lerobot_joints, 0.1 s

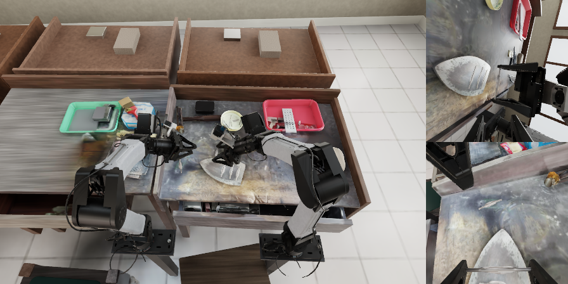R joints 23 96 55 -16 -43 -39, 304 9 110, 9 79 -61, 97 -20 -11, 66. L joints -2 80 46 -26 55 -37, 291 103 155, 26 -82 -50, 17 -48 86, 31. Camera -194 4 917, 56 2 -83, 4 -100 0
{"right_j1.pos": 23.4, "right_j2.pos": 96.3, "right_j3.pos": 55.3, "right_j4.pos": -15.8, "right_j5.pos": -42.8, "right_j6.pos": -38.6, "right_grip.pos": 70, "left_j1.pos": -2.3, "left_j2.pos": 79.7, "left_j3.pos": 45.9, "left_j4.pos": -26.4, "left_j5.pos": 54.6, "left_j6.pos": -36.5, "left_grip.pos": 32}

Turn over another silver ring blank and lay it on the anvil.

{"right_j1.pos": 27.5, "right_j2.pos": 98.1, "right_j3.pos": 61.9, "right_j4.pos": -29.5, "right_j5.pos": -29.7, "right_j6.pos": -38.9, "right_grip.pos": 58, "left_j1.pos": -2.5, "left_j2.pos": 79.8, "left_j3.pos": 51.6, "left_j4.pos": -41.7, "left_j5.pos": 40.8, "left_j6.pos": -31.2, "left_grip.pos": 34}
